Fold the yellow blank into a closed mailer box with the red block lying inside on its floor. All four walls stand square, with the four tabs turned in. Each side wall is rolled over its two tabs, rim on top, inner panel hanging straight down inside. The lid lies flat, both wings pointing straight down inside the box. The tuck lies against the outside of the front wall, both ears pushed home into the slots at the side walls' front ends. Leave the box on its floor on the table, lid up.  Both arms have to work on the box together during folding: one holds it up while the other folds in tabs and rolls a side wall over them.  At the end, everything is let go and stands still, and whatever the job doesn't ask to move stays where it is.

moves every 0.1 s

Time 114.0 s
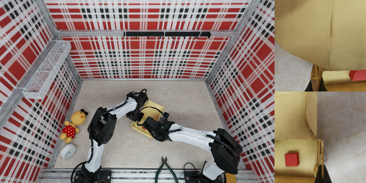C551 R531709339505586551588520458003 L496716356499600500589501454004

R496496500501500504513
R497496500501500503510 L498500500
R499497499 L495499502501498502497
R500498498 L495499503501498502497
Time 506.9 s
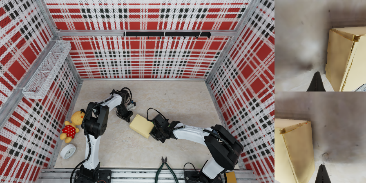C551 R526724332469593520579537451000 L485723358531593479578462449000

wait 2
R497502501 L502503498
R495504502 L504506496
R494505502 L505508495
R492507503 L504508494
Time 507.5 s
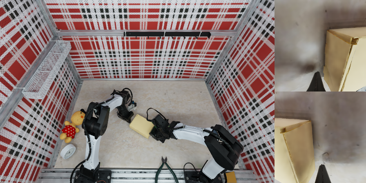C551 R526724332469593520579537451000 L487724358531593479577462449000

R492507504 L504507496
R492507505 L503505497
R491505506 L503505497
R489504508 L503505496
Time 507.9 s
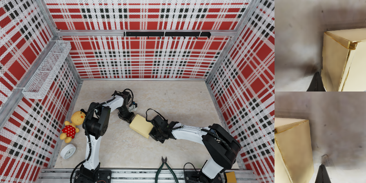C551 R525725332469593519579536451000 L488725357531593479577462449000

R490503507 L501504496
R492502507 L500503497
R493502506 L499502498
R493502505 L499502499
R494502505 L499502498
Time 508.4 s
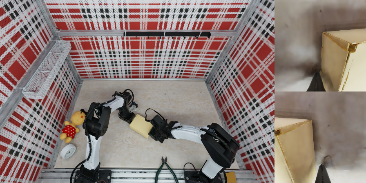C551 R524726332469593519579537451000 L488726357531593479577462449000

R494502505 L499502498
R495501505 L499501499
R497500503
R498500502
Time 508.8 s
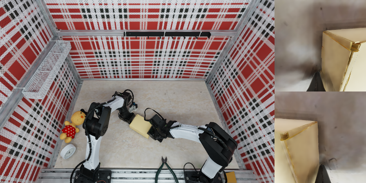C551 R523726334469593520579537451000 L488726356531593479577462449000

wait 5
L500500500
L501500499
hold
L502500499
L503500498
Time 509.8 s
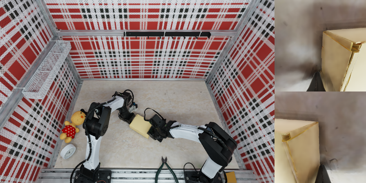C551 R523726334469593520579537451000 L488726356531593478578462449000

L503500498
L502500499
hold
hold
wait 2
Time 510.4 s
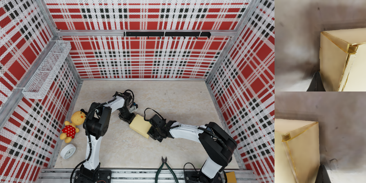C551 R523726334469593520579537451000 L489726356531593478578462450000

hold
L501499499
L501499499
L502499499
L502498499
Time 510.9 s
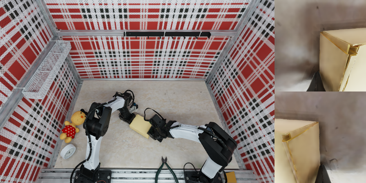C551 R523726334469593520579537451000 L489727355531593478578462450000

L501498499
L501498500
L501498500
L501498500
L501498500
L501498500
L501498500
L501498500
L501498500
L501498500
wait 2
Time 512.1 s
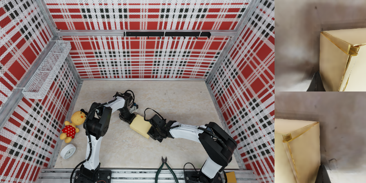C551 R523726334469593519579537451000 L490727355531593478578462450000

hold
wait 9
R505497497 L494497503
R510496494 L489495506
R518485489 L482485511
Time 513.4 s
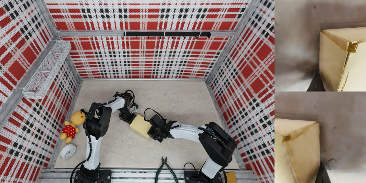C551 R523726333469593520579537451000 L489726355531593478578462450000

R526474483 L475474516
R530458480500499500540 L472458520501500500540
R533451479499499499540 L471449518500501500540
R533452478497499497540 L475445510499502500540
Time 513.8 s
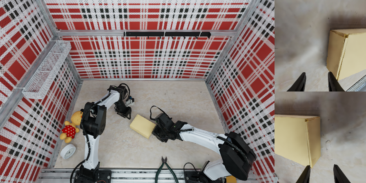C551 R529712330465591524577542452043 L482714363533593481578462450043

R530455478495498496540 L478446504498502501540
R522462482495498496540 L483456497496502502540
R518469485495498496528 L486465494496502502529
R515485486495498496512 L489481492496502502513
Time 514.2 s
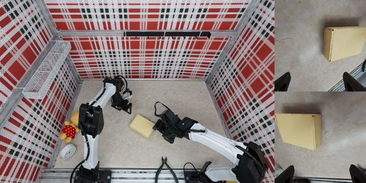C551 R532699328466591523577541452092 L479699365533593481577462449093

R513494488495498496500 L490493493496502502505
R511499489496498497500 L491498496497501502500
R509498492498499499500 L493499500
R506496495 L493499502
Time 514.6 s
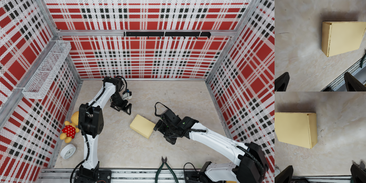C551 R534699326469593521578538451094 L479698363532592478577461450095

R506496495 L494499503
R505497496 L494501503
R504499496 L496502502
R502501497 L498503501
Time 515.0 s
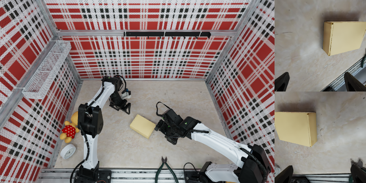C551 R535698325468592520578538451094 L477697364532592479577462449095

R501502498 L499503501
R501502499 L500503501
R501502499 L500504500
L500504500
L500504500
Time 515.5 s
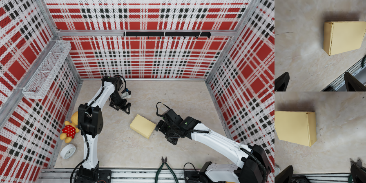C551 R535698325468593520579538451094 L477697364531593479577462449095

L501504500
L501504500
L500503500
hold
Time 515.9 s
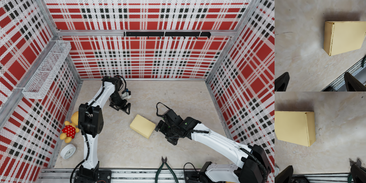C551 R536698325468593520579537451094 L477698364531593478577462449095

hold
hold
hold
hold
